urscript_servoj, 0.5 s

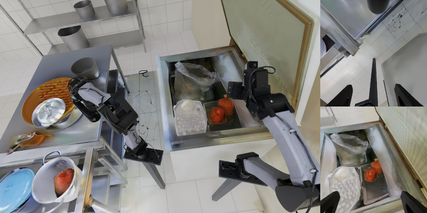R joints 22 52 66 -49 18 11, 273 -191 656, 82 2 -57, 3 -100 1, 92. L joints 63 82 73 -67 0 -2, 127 515 513, 8 21 -97, 91 -41 -1, 66. Camera -261 -17 1222, 55 23 -80, 22 -97 -13
servoj([0.3897, 0.9082, 1.1435, -0.8533, 0.3129, 0.1992]) # right
rq_move(0) # right
servoj([1.1029, 1.4373, 1.2719, -1.1662, -0.0084, -0.0405]) # left
rq_move(72) # left

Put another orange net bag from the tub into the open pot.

servoj([0.4995, 1.3242, 1.1494, -1.0841, 0.0034, -0.0133]) # left
rq_move(71) # left
